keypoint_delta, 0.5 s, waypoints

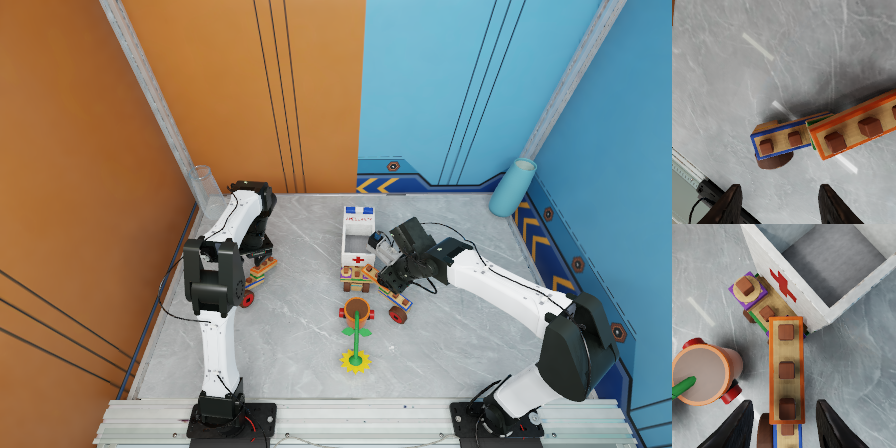R 128 730 442, -35 87 35, 68 -2 73, 45. L -257 758 497, -30 93 -21, 78 37 51, 55. Camera 871, -1 76 65, 100 1 0

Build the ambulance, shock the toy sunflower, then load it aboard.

R500500500497500497503500503 L486477516582492486540541577
